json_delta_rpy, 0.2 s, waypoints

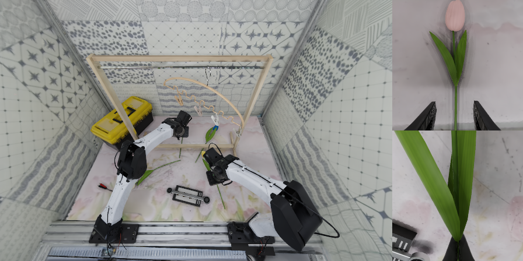R 224 -161 54, 13 4 -99, 26 -97 -1, 3. L 530 32 58, 52 -3 -85, -5 -100 0, 48. Camera -40 -58 794, 63 0 -78, 0 -100 0

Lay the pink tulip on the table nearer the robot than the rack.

{"right": {"position": {"x": -4.3, "y": -2.0, "z": 9.8}, "rotation": {"roll": -0.2, "pitch": 0.2, "yaw": -0.4}, "grip": 0.00}, "left": {"position": {"x": -0.6, "y": -0.8, "z": 3.1}, "rotation": {"roll": -0.4, "pitch": -0.3, "yaw": -0.1}}}
